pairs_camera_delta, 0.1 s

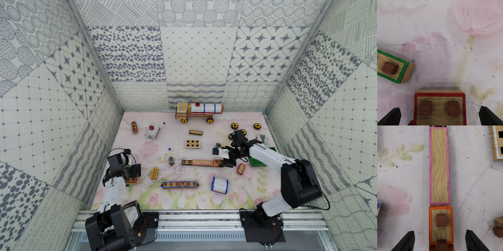R 185 202 887, -52 45 72, 8 -82 57, 55. L -327 246 875, -7 9 99, 100 -3 7, 86. Camera 894, 0 -63 -78

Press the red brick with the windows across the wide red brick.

R: position x=+0 y=+0 z=+0 rotation rx=+0.0 ry=-0.1 rz=+0.0 grip=+1 | L: position x=-4 y=-34 z=-21 rotation rx=-0.3 ry=-1.0 rz=-1.8 grip=-3
